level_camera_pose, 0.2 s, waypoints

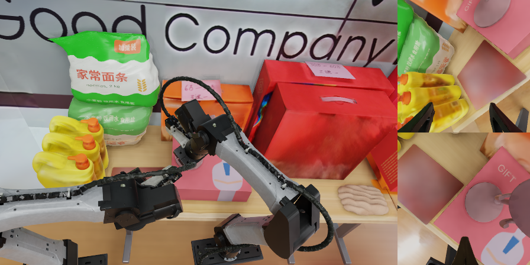R 36 690 492, -21 91 35, 72 -10 68, 0. L -82 679 390, -5 62 79, 57 66 -49, 69. Camera 878, 8 76 65, 99 -11 0
R509672373479591535572490568000 L479670347495562579557566451069

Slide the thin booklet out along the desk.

R502678376477591536566487574000 L480675344486555583550576459062
